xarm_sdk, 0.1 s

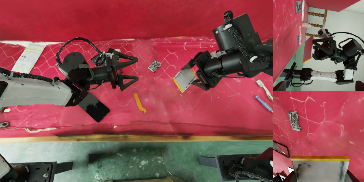R 312 -201 128, 30 36 -88, -66 -59 -47, 63. L 323 -1 152, 13 -99 2, 15 4 99, 93. Camera 63 6 554, 41 -2 -91, -3 -100 1
right.set_servo_cartesian([311.8, -200.6, 128.0, -152.2, 3.4, -46.1])
right.set_gripper_position(570)
left.set_servo_cartesian([322.6, -0.9, 151.7, 89.0, 8.8, 7.4])
left.set_gripper_position(843)

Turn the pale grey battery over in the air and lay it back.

right.set_servo_cartesian([329.0, -158.7, 178.7, -130.1, 4.2, -41.2])
right.set_gripper_position(477)
left.set_servo_cartesian([322.6, -1.0, 151.7, 89.0, 8.7, 7.4])
left.set_gripper_position(850)
